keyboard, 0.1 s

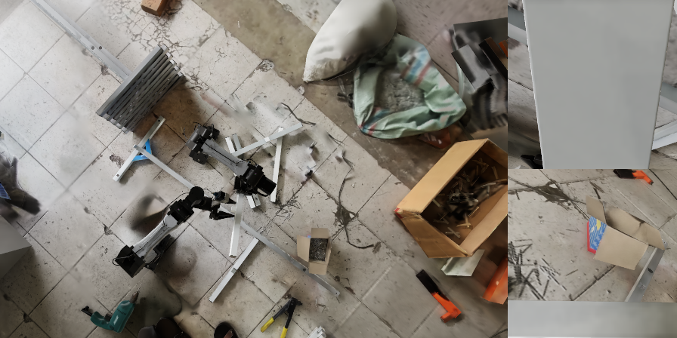R -107 1145 -113, 93 27 -23, -7 -49 -87, 59. L -75 1197 -44, -34 84 -43, 94 26 -23, 25. Camera 1392, -1 100 5, 100 1 0

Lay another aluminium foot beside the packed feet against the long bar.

L> x25
